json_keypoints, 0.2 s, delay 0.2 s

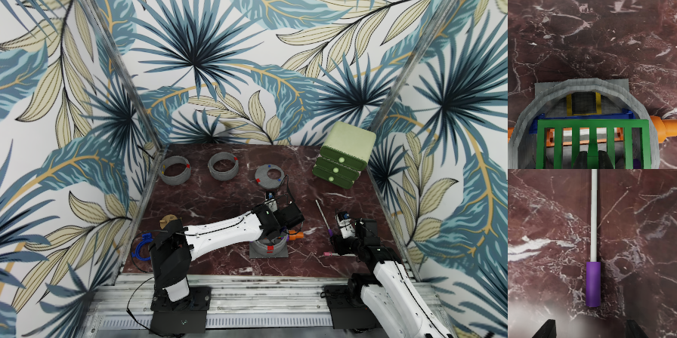R 196 -291 52, 52 11 -85, 20 -98 -1, 49. L 223 -12 140, 47 -9 -88, -3 -100 8, 7. Camera -99 68 890, 61 -2 -79, -1 -100 2
{"right": {"points": [133.6, -303.9, 153.2, 189.0, -256.7, 51.8, 202.7, -324.5, 51.3]}, "left": {"points": [166.6, -1.8, 245.2, 222.7, -25.6, 140.9, 223.5, 1.0, 138.7]}}

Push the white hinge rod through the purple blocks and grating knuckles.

{"right": {"points": [136.9, -304.3, 156.1, 196.2, -257.1, 56.7, 209.5, -326.1, 56.7]}, "left": {"points": [162.4, -3.9, 239.2, 223.3, -21.7, 136.8, 223.2, -1.8, 135.3]}}
